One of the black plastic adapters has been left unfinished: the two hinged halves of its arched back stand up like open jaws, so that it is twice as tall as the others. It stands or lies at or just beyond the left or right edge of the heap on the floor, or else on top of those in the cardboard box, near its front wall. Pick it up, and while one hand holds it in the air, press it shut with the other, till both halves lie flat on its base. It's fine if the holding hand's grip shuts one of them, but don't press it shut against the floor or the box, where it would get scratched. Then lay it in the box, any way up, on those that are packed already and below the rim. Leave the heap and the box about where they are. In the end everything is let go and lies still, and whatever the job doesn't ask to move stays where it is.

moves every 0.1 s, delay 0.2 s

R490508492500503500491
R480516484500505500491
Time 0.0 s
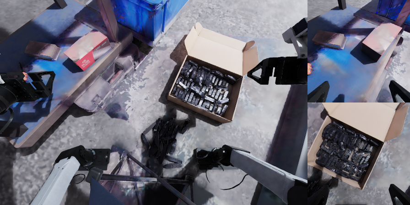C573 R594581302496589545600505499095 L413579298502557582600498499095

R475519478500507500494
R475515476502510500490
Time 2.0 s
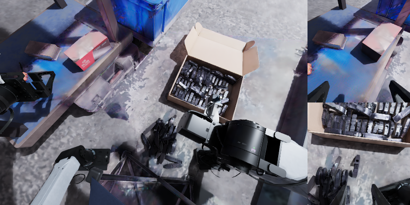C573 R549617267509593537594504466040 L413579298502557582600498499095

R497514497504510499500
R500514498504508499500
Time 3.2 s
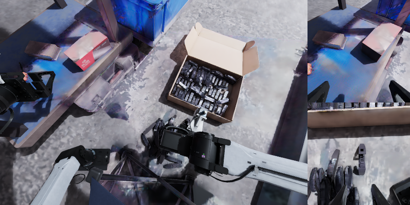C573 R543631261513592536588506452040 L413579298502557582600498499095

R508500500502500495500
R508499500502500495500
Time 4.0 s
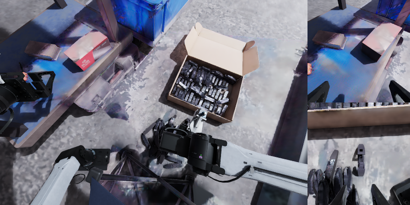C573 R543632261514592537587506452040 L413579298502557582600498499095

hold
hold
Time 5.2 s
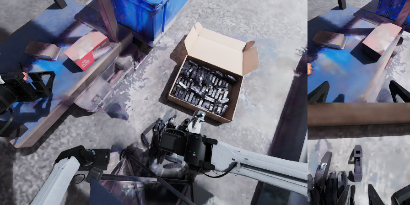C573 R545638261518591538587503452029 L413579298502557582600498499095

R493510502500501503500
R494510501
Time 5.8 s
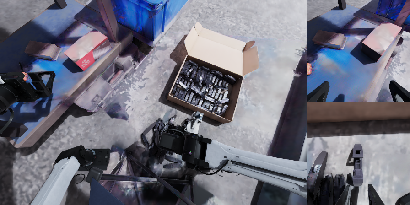C573 R545642261518591537587503451029 L413579298502557582600498499095

R494502501
R495502501
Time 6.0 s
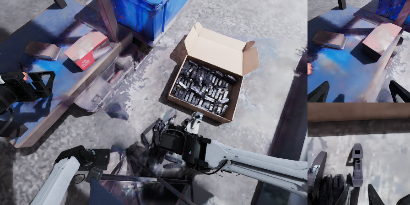C573 R545643261518591537587503451029 L413579298502557582600498499095

R495502501
R496502501
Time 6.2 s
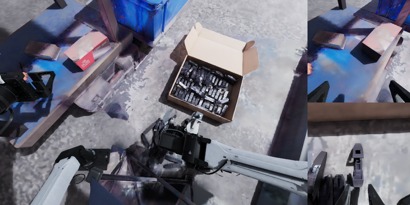C573 R545643261518591538587503451029 L413579298502557582600498499095

R497501500
hold
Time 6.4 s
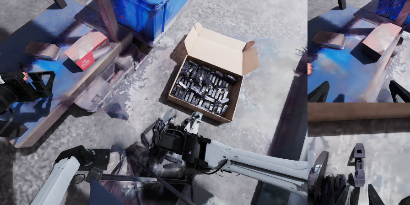C573 R544643261517591538587504451029 L413579298502557582600498499095

hold
hold
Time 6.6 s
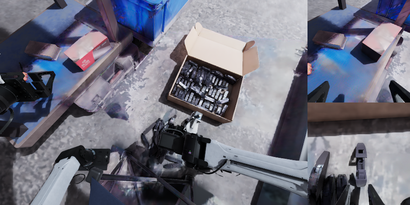C573 R544643262516591538587505451029 L413579298502557582600498499095

hold
R500505499 L511503498497503496500
R500509499 L522505496495505492500
R500512498 L532507493493508489500
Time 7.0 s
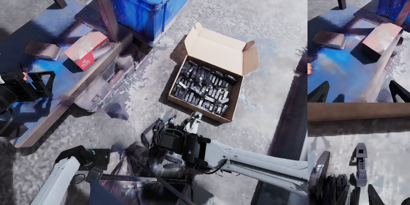C573 R544643262516591538587505451029 L413579298502557582600498499095

R499513499 L537506492492509486500
R499511499 L537504491492508485494
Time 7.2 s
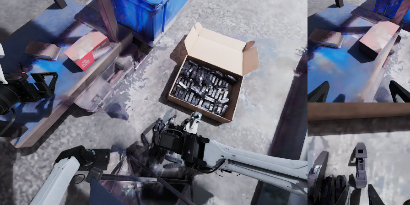C573 R544645262517591538587504451029 L416580297506559581600496496095

R499509499 L537503490491508485494
R499505499500500501486 L538503490491508485494
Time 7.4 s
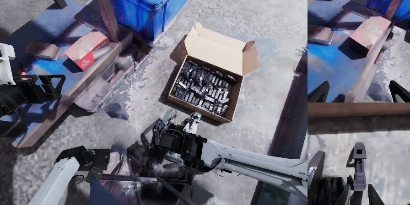C573 R544647261517591538587504451029 L421582297513562578599490491094

R499503499500500500486 L538503489491508485500
R499501499500500500478 L538504489491508484500
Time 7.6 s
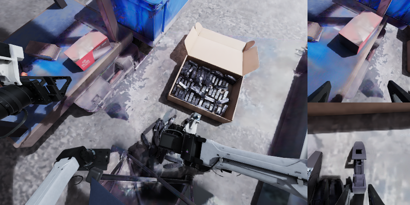C573 R545648261517591538587504451026 L427583296521564574598483487089

R500501499499500500485 L537504490491507484500
R500501499499500500486 L537504490491508484500
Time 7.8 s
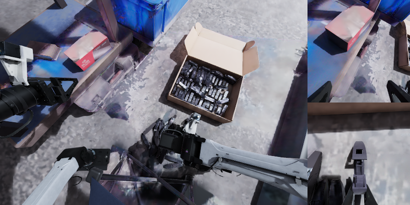C573 R545649261517591538587504451016 L432585295528566570596476483087

R500501499499500500486 L537505490490508484500
R499488499500499501486 L537506489490508484494
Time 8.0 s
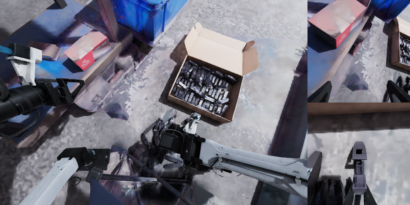C573 R545649261517591538587504451015 L438586294536567565593469480087

R499475499500498501490 L538508489489508484494
R496460500502494503490 L535508490489508485494
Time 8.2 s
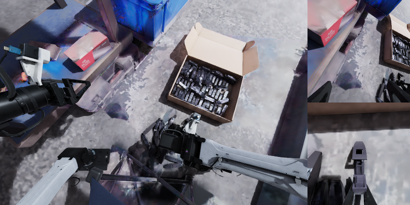C573 R545649261517591538587504451015 L443586293543566561590462477086

R492450503504491505490 L532507492490507486500
R493452503504489503490 L527504494493505488500
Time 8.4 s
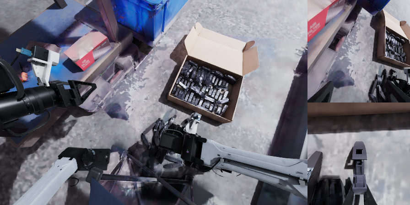C573 R544646261516591538587505451015 L448588291550567555586455476081

R488459507506484502490 L530504493493506487500
R482465511509481502490 L533504493492507486500
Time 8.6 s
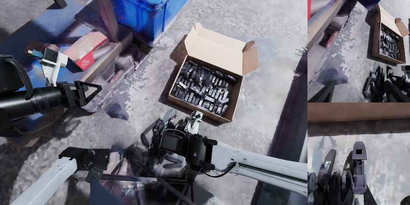C573 R542639262510591540589511455015 L453589290556566550583449475079

R475468515511477505490 L537504493491508485500
R468468518513476508490 L538504493491509485500
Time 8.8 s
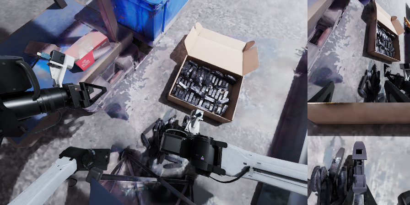C573 R540634262505591541591513461015 L457590289561565546579444475079

R462466520514475510490 L538504493491509484493
R457465522514475512490 L538503494491509484493
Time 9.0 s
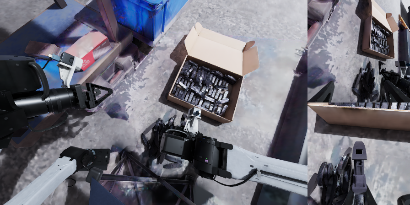C573 R537631264500590544595514471015 L462592288566563540574438474079

R455463522514475513490 L538504494491509484494
R454462523515476514490 L539504495491509484500
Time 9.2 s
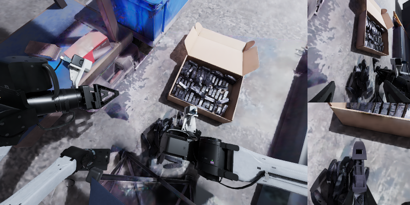C573 R533629266491588547597518484015 L468593287572561534569433474074

R454461521514476514490 L536505496492508484500
R456463518512478514490 L533504497493507485500
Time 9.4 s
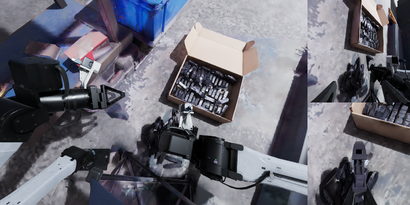C573 R528626268483585550597522496015 L473595286577557528563427474071

R460465514510480514490 L527502499495506487500
R465467511509483513490 L523501500496506489500
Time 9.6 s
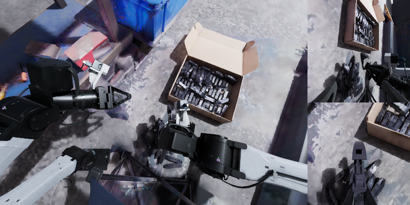C573 R523623271475582552597525507015 L478598285581554522558422476071

R468468508508486513490 L519501501497505490500
R472470507507488512490 L516502500498504492500
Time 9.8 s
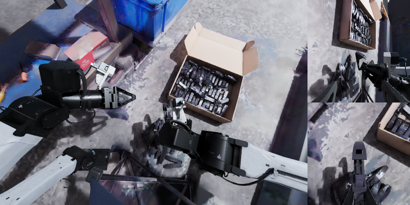C573 R520622273470580552595527514015 L481599285584551519554419477071

R475471507506490511490 L514502499498504493500
R478472507506492511490 L512501499498504494500
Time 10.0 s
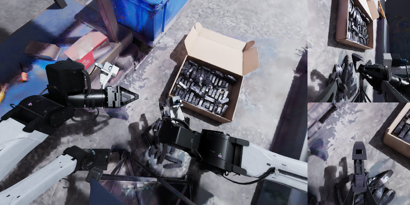C573 R517620274464578551593529521015 L484600285586548516551417477071

R478472506506493511490 L511502499498504494500
R478472506505493512490 L511503499498504495500
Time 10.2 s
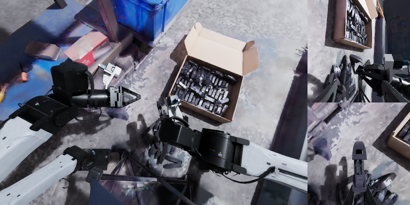C573 R515619275461577551592530527015 L486601286588545515548415478071

R479472506505493511490 L510503498498504495500
R482474506505495511490 L508501498498503496500
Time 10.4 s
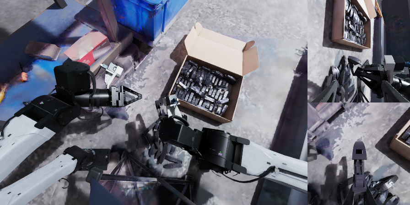C573 R513618275458576550591530530015 L487602286589544513546414478071

R483475505504496510490 L505500497499502497500
R485476504504497510490 L504499497499502497500
